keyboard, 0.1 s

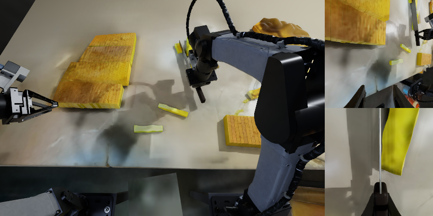R 135 525 367, 1 99 16, 98 -4 21, 16. L -318 381 196, 56 74 38, 79 -61 1, 42. Camera 557, -1 89 45, 100 1 0

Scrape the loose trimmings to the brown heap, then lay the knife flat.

R> a2 f4 s2 k1 x16
